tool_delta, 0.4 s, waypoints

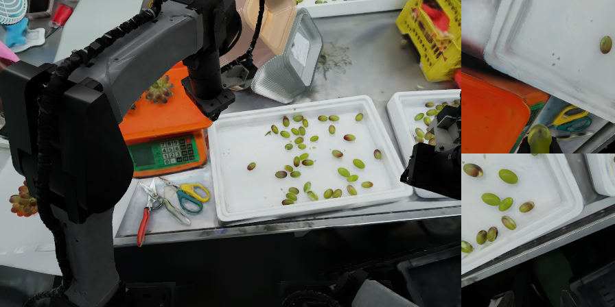R 322 462 160, 5 99 15, 94 1 -34, 34. L -61 480 329, 0 100 -1, 59 -1 -80, 15. Camera 654, -4 90 43, 100 4 0

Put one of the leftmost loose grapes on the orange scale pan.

R500500500500500500500 L460427506501500501499
